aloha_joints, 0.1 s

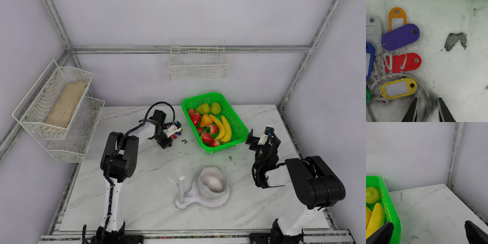R joints 6 100 25 71 23 0, 424 -325 153, 95 -30 -6, -30 -95 3, 92. L joints -16 129 93 -35 13 34, 468 124 14, 24 -32 -92, -80 -60 0, 24. Camera -127 58 889, 65 -1 -76, -1 -100 0
[-0.285, 2.243, 1.630, -0.616, 0.236, 0.586, 0.26, 0.113, 1.743, 0.443, 1.234, 0.410, -0.001, 1.00]

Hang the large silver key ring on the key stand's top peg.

[-0.285, 2.261, 1.612, -0.604, 0.231, 0.585, 0.26, 0.113, 1.743, 0.443, 1.234, 0.410, -0.001, 1.00]
